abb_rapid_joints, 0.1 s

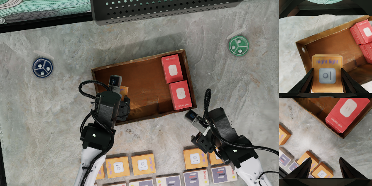R joints 20 91 67 -50 -10 -22, 307 -161 104, 20 26 -95, 69 -73 -5, 70. L joints -23 112 89 -35 0 -6, 455 107 114, 49 -21 -85, -31 -95 5, 62. Camera 406 35 1273, 4 -1 -100, -14 -99 0
T_ROB_R: MoveAbsJ [20.0,90.9,66.5,-49.8,-10.3,-21.6], vmax, fine, tool0;
T_ROB_R: g_MoveTo 70.2;
T_ROB_L: MoveAbsJ [-23.2,112.1,88.6,-34.8,-0.5,-5.9], vmax, fine, tool0;
T_ROB_L: g_MoveTo 62.1;

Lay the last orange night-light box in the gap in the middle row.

T_ROB_R: MoveAbsJ [22.2,96.5,74.6,-48.7,-4.8,-7.7], vmax, fine, tool0;
T_ROB_R: g_MoveTo 69.9;
T_ROB_L: MoveAbsJ [-25.9,105.0,83.8,-35.1,5.2,4.6], vmax, fine, tool0;
T_ROB_L: g_MoveTo 50.4;
